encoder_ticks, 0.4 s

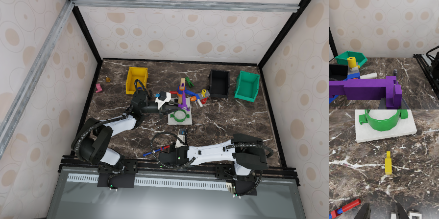R joints 90 100 59 -47 42 93, 118 -8 76, 67 2 -74, -5 -100 -7, 30. L joints -30 83 34 47 58 2, 247 9 244, 7 -100 -1, -100 -7 0, 14. Camera -156 48 978, 46 3 -89, 5 -100 0
3070,3187,2720,1514,2528,3103,30,1709,2990,2435,2583,2707,2069,14

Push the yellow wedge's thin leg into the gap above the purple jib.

3044,3219,2698,1568,2566,3056,30,1719,3005,2452,2579,2713,2067,0
